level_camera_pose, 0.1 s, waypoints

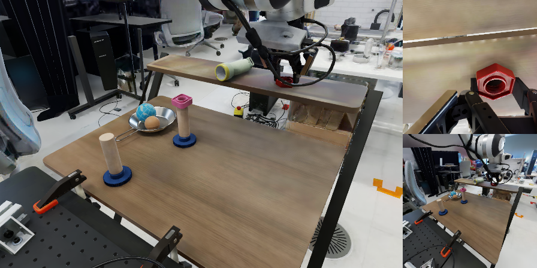R 205 256 633, 20 95 23, -76 0 65, 44. Camera 401, -2 55 84, 100 4 0
R551564408520595523424500565044

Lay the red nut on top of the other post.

R551564408520595523424500565004
